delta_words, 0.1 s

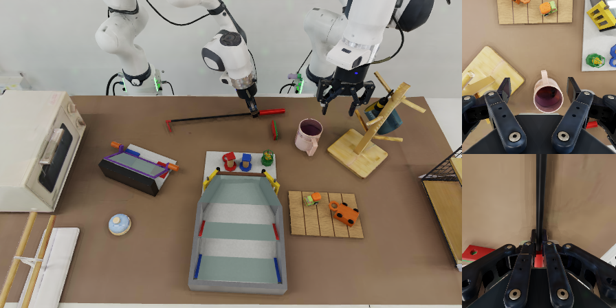R 105 867 811, 30 95 -4, -19 10 98, 9. L 311 615 582, -1 98 -18, -100 0 7, 73. Camera 886, 1 82 58, 100 -1 0

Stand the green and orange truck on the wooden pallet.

R left 2 up 1 away 1 tipaway 0 close 4 L tipaway 0 close 1
